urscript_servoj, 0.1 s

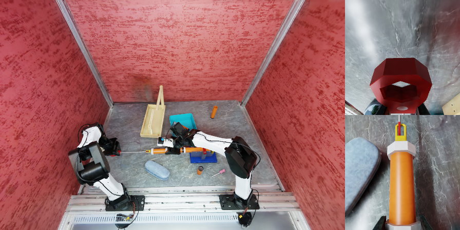R joints 46 111 79 -28 -27 -37, 267 85 85, -1 63 -78, 100 2 0, 36. L joints 28 99 70 -70 17 -61, 261 385 77, -1 -32 -95, 100 -1 0, 27. Camera -116 51 888, 64 0 -77, -1 -100 0
servoj([0.8054, 1.9429, 1.3760, -0.4826, -0.4695, -0.6521]) # right
rq_move(157) # right
servoj([0.4849, 1.7237, 1.2222, -1.2261, 0.2903, -1.0675]) # left
rq_move(180) # left

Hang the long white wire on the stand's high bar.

rq_move(255) # right
servoj([0.5051, 1.7251, 1.2459, -1.2054, 0.2054, -1.0582]) # left
rq_move(255) # left
